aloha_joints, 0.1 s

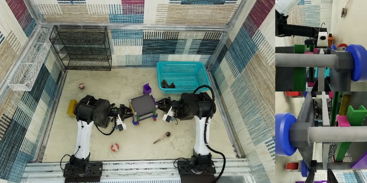R joints 5 132 48 81 -83 -92, 362 -108 72, 5 100 -1, 3 0 100, 19. L joints -19 130 42 89 76 90, 300 30 78, -8 -100 0, -1 0 -100, 6. Camera -168 33 982, 57 -3 -82, -2 -100 1
[-0.334, 2.275, 0.726, 1.552, 1.320, 1.574, 0.06, 0.079, 2.296, 0.831, 1.422, -1.441, -1.602, 0.21]

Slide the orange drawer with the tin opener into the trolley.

[-0.334, 2.275, 0.726, 1.552, 1.320, 1.574, 0.00, 0.072, 2.292, 0.845, 1.412, -1.437, -1.611, 0.22]
